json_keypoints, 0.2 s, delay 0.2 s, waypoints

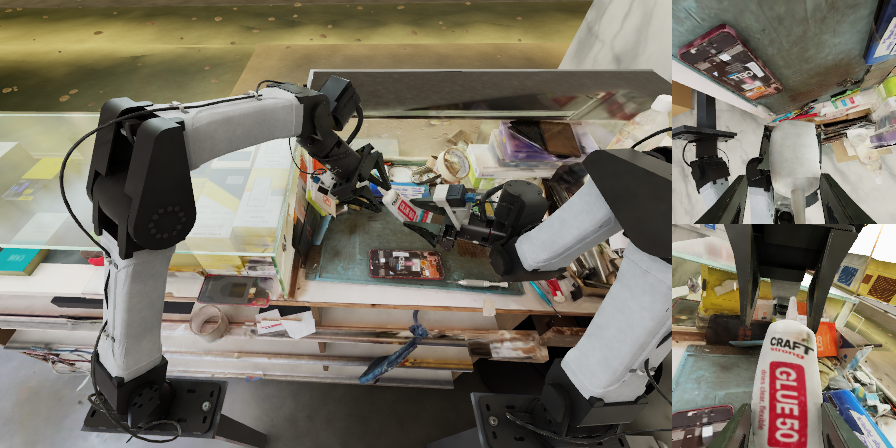R 341 -125 118, 37 93 -9, 90 -33 30, 49. L 346 -58 157, -13 -71 -69, 92 -35 18, 54. Camera -72 1 573, 64 5 -77, 5 -100 -2
{"right": {"points": [296.6, -235.9, 129.1, 309.6, -113.6, 107.5, 371.8, -136.2, 128.1]}, "left": {"points": [362.1, 27.5, 240.4, 380.3, -70.6, 164.3, 312.5, -44.8, 150.7]}}

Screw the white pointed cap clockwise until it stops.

{"right": {"points": [296.4, -235.9, 129.2, 315.0, -115.5, 109.2, 367.1, -134.8, 126.4]}, "left": {"points": [366.7, 28.1, 250.3, 384.2, -73.3, 178.3, 315.8, -47.9, 164.2]}}
